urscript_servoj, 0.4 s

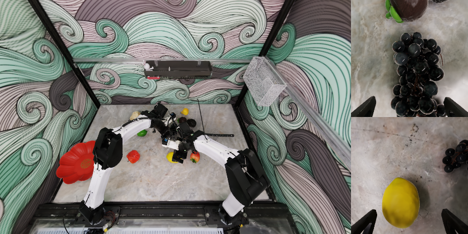R joints 32 98 64 -37 -17 -42, 289 -63 75, 13 43 -90, 97 -23 3, 92. L joints -31 133 112 -44 7 17, 456 -3 56, 29 -32 -90, -76 -65 -1, 93. Camera -57 -62 799, 65 0 -76, 0 -100 0
servoj([0.5633, 1.7047, 1.1184, -0.6392, -0.3044, -0.7334]) # right
rq_move(5) # right
servoj([-0.5434, 2.3294, 1.9503, -0.7703, 0.1207, 0.2896]) # left
rq_move(3) # left

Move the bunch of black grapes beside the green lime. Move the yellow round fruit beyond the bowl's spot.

servoj([0.6028, 1.8163, 1.0584, -0.5025, -0.2977, -0.6904]) # right
servoj([-0.5446, 2.4028, 1.9608, -0.7359, 0.1329, 0.3020]) # left
rq_move(0) # left
